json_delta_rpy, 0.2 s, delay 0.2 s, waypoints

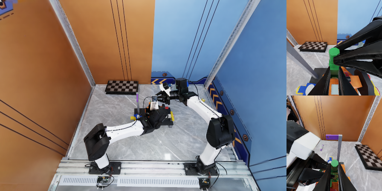R 357 -15 289, -6 98 -17, 100 6 2, 16. L 343 -2 245, 97 2 -25, 2 -100 0, 18. Camera -131 52 897, 64 1 -77, 1 -100 -1

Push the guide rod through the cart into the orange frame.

{"right": {"position": {"x": 1.0, "y": -0.9, "z": -4.9}, "rotation": {"roll": -0.1, "pitch": -0.3, "yaw": -0.5}, "grip": 0.14}, "left": {"position": {"x": 0.8, "y": 0.8, "z": 0.6}, "rotation": {"roll": 0.1, "pitch": 0.0, "yaw": 0.2}, "grip": 0.17}}
